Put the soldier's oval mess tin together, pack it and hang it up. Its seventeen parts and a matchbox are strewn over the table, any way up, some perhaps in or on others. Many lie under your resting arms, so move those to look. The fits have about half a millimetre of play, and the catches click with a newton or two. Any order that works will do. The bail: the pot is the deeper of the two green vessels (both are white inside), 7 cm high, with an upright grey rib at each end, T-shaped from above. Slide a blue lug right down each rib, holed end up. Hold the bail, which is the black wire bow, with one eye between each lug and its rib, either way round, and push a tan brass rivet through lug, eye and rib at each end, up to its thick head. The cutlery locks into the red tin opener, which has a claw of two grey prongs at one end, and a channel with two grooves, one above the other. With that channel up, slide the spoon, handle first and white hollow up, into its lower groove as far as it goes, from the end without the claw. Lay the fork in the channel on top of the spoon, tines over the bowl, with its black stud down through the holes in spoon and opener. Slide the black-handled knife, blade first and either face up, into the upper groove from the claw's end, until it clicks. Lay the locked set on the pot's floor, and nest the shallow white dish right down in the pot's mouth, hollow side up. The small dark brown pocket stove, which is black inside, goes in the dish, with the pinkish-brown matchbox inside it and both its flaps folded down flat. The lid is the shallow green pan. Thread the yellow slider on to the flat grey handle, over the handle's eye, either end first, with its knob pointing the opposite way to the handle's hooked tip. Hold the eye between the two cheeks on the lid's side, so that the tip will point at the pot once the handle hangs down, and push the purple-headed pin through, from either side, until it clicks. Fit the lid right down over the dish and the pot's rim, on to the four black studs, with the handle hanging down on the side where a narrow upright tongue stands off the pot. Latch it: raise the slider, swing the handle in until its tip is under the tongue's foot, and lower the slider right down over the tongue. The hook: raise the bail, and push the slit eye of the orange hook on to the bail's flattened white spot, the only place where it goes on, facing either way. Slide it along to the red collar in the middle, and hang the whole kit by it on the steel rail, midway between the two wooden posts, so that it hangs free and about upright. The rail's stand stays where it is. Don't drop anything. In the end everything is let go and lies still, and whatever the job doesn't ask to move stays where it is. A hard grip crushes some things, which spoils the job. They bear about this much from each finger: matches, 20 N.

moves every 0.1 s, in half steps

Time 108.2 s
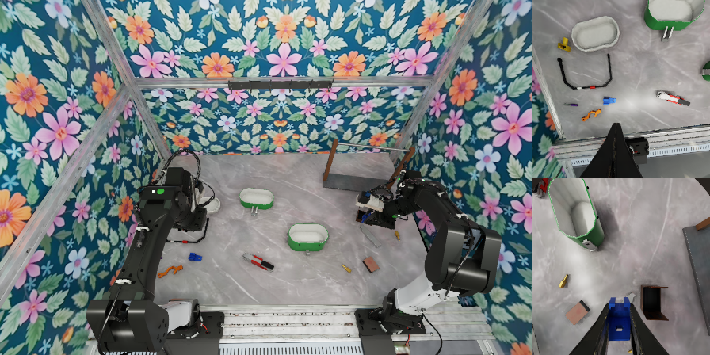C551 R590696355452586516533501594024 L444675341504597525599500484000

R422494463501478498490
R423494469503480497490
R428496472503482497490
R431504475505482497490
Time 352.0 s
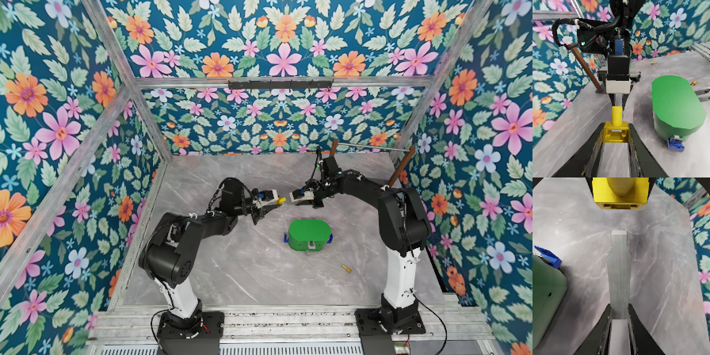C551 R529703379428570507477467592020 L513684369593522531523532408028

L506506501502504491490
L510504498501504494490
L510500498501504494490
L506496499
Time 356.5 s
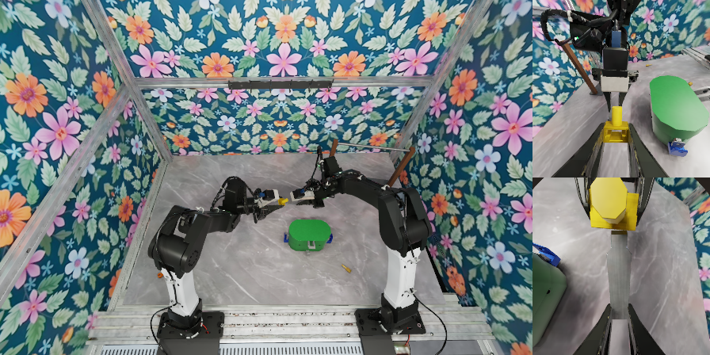C551 R530703379429570507478468592020 L516687370595520524518528406028

R495498497 L501506498
R495498497 L501506498
R495498497 L501506498
R495498497 L501506498
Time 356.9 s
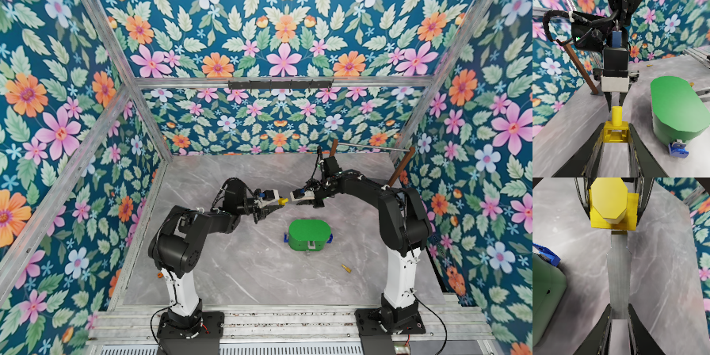C551 R530703379429570507478468592020 L516687370595520525519528406028

R495498497 L501506498
R495498497 L501506498
R495498497 L501506498500500502490
R495498497 L501504498500498502490
R495498497 L501504498502496501490
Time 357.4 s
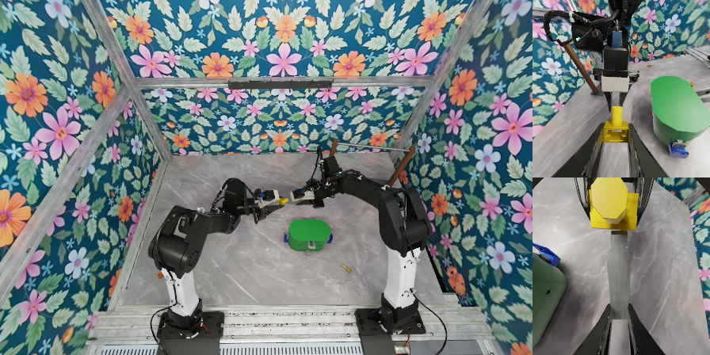C551 R530704379429570507478468592020 L516687370595519526520529406028

R495498497 L501504498504496501490
R496498499 L500504498504494501490
R496496499 L500502498504494501490
R496498499 L500502498504494501490
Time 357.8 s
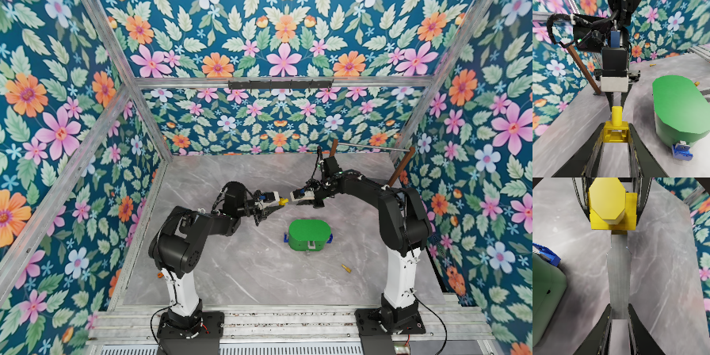C551 R530704379429570507478468592020 L516687370594518529522532408028

R496498499 L500502498502494501490
R496496499 L500500498502494501490
R496496499 L498500499502494501490
R496498499 L497500497502492501490
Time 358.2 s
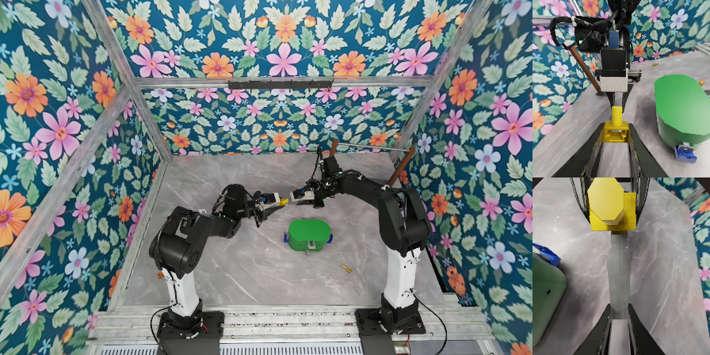C551 R530704379429570507478468592020 L516687370593517532525535410028

R496496499 L497500497502492501490
R496496499 L497498497502492501490
R496498499 L497498497500494500490
R496498499 L496498499
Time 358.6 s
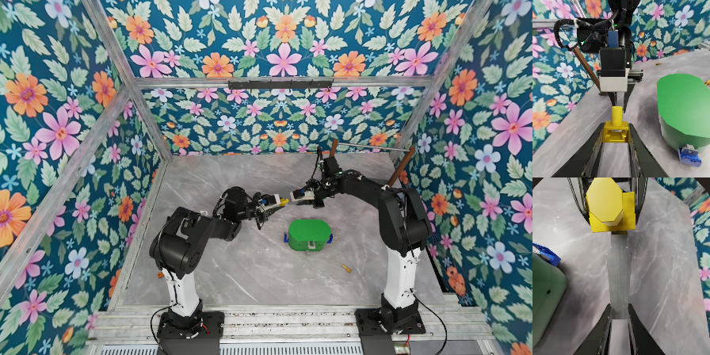C551 R530704379429570507478468592020 L516687370592516535528537411028

R498498499 L496498499498496500490
R498498499 L494498501
L491498504
L491498504
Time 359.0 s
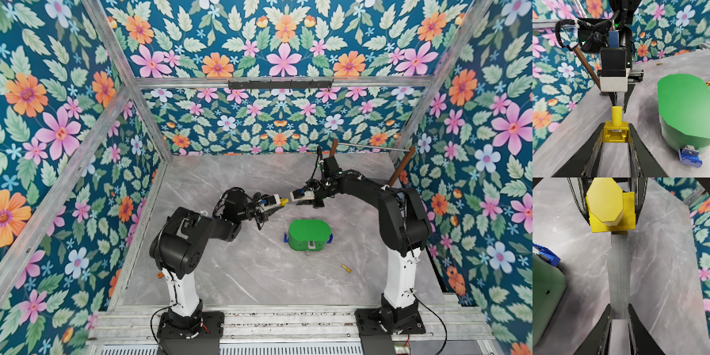C551 R530704379429570508478468592020 L516687370592515536528538412028

L491498504
L491498506
L491498506
L491496506
L492496508
L492496508
L492496508
L490496511
L490496511
L490496511
L492496510
L493496512
L493494512
L493496512
L493496512
L495496514494500501490
L495498514492502502490
L497500513492504502490
L497500513492504502490
L497502513492502502490
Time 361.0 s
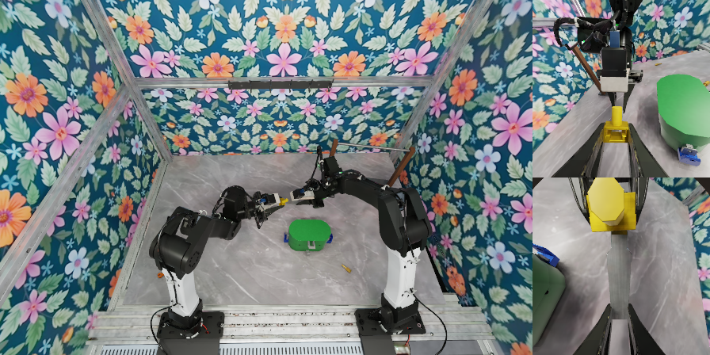C551 R530703380429570508478467592020 L516687370593516534527536411028

L497502513495500503490
L496502511
L497502513
L497502513
L496502511
L496502511
L496502511
L498500509499498502490
L501500504500496502490
L499500502502494501490
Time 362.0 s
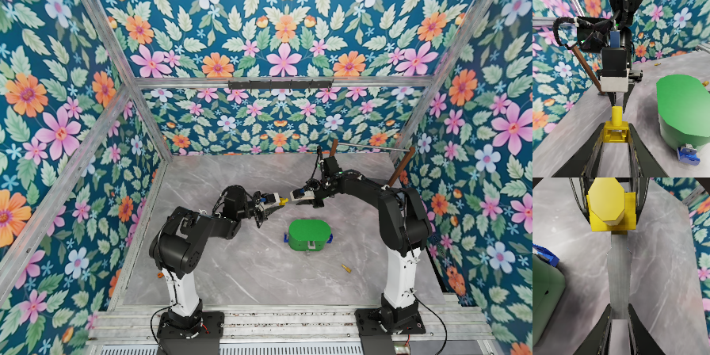C551 R530703380429570508478467592020 L516687370593516534527536410028

L499500502504492501490
L496498501506490501490
L496498499506490501490
L495498497506490501490
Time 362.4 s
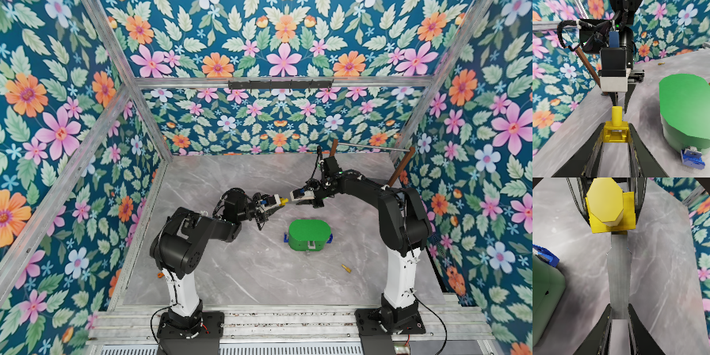C551 R530703380429570508478467592020 L516687370591514538530539413028

L495496497506490501490
L495496495506490501490
L495496495504490501490
L493496497502492501490
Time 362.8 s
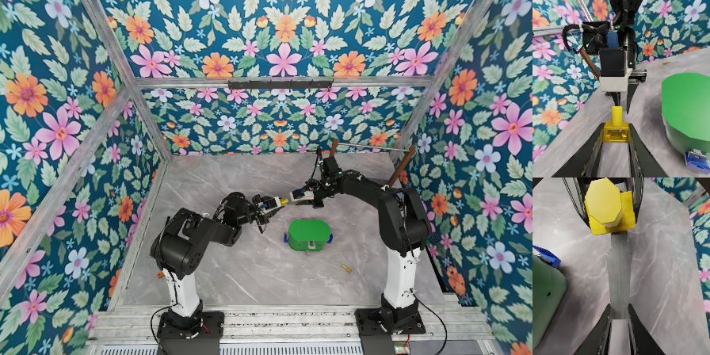C551 R529703379429570507477468592020 L515687369590512543534543416028

L495496497
L496498499
L496498499
L496496499
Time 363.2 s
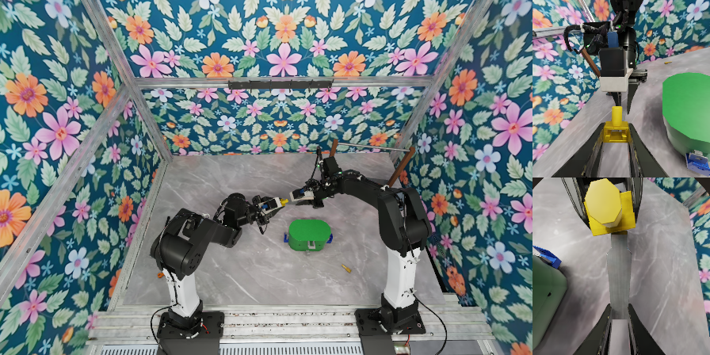C551 R529703379429570507477468592020 L515687369589512544535543417028

L496498499
L496498499
L496498499
L492496502
L489496507
L489496507
L490494509
L490494509
L490494509
L490494511
L490492511
L493492512
L491492512
L491492514
L491490514
L491492516
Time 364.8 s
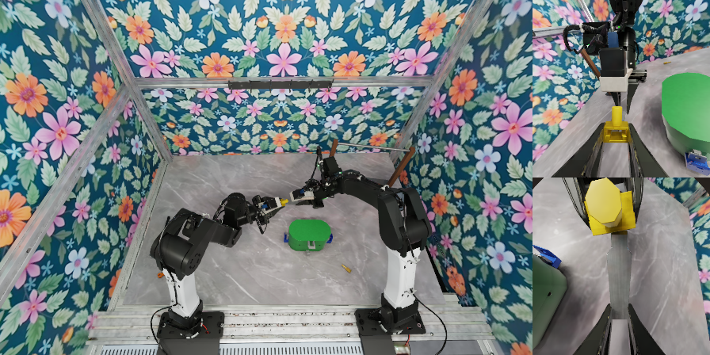C551 R529703379429570507477468592020 L515687369589512543535543417028

L491492516
L491492516
L491492516
L491492516
L491492516
L491492516
L491492516
L491492516
L491492516
L491492516
L491492516
L491492516
L491492516
L491492516
L491492516
L492492518
L490492521
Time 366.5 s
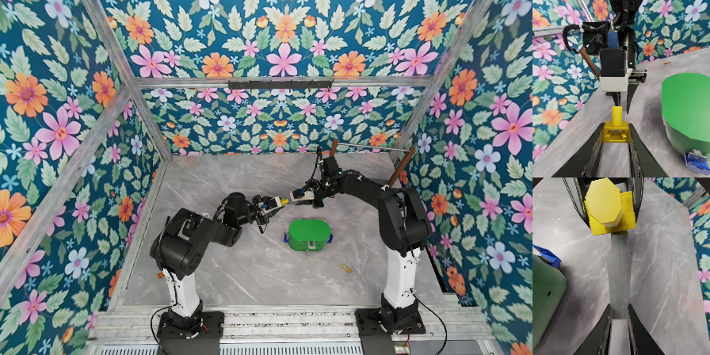C551 R529703379429570507477468592019 L516687369590512543534543416028

L490490521
L490490521
L490490521
L489490521
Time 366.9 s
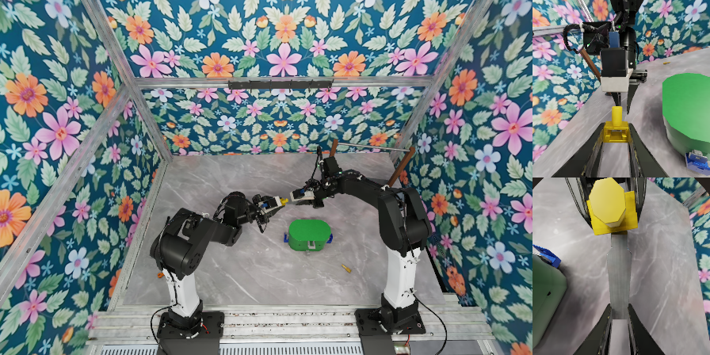C551 R529703379429570507477468592019 L516687370590512543534542416028

L489490523
L489490523
R503502503 L489488521
R505504503 L489488523
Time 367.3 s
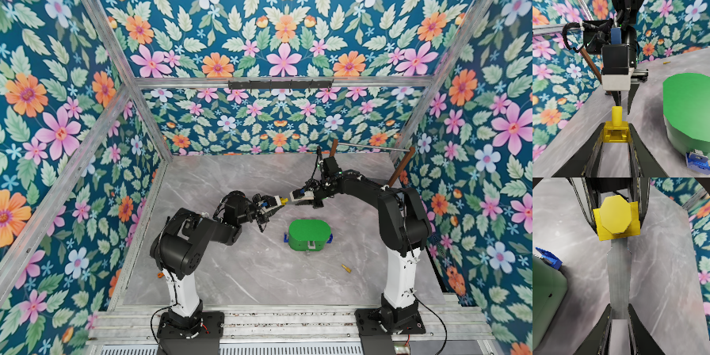C551 R529703379428569506477467592020 L515687370590513542534542416028

R505504503 L489488523
R505504503 L487488526
R505504503 L487486526
R505502503 L487486526
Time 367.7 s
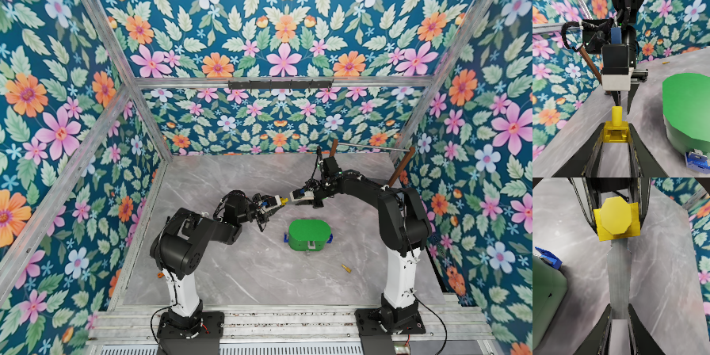C551 R529703379428569506477467592020 L516687370590514542533541415028

R505502503 L487486526504494501490
R503502503 L487484526504494501490
R502502501 L487486524504494501490
L487484524506496501490
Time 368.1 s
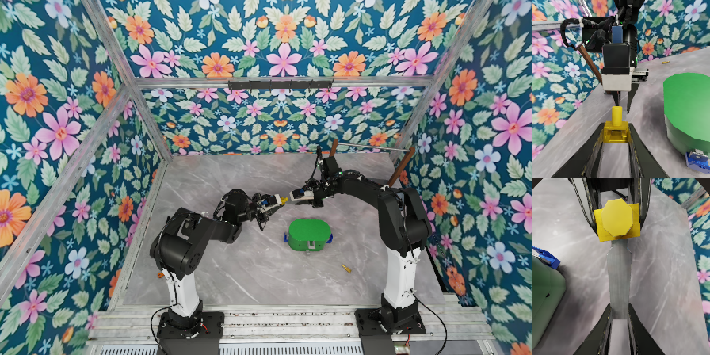C551 R529703379428569507478467592019 L515687371590515541533540414028

L488486519506496501490
R503502497 L489486515506496499490
R503504497 L491488514506494499490
R503504495 L491488512506494499490
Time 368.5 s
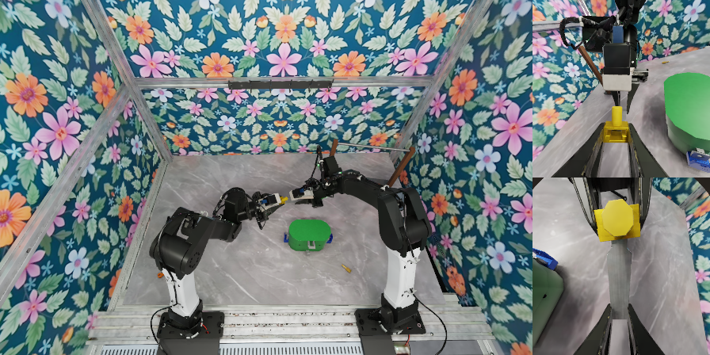C551 R529702380428568508478466591019 L515687372590515541532540414028

R505504495 L491490512506494499490
R505504495 L493490512506494499490
R505504495 L493490512506494499490
R505504495 L494492510504496499490
R505506495 L496492507502498500490
R505506495 L497494507498502500490
R505506495 L501496504496504501490
R505506495 L502498501496504501490
R504506493 L504500499494504499490
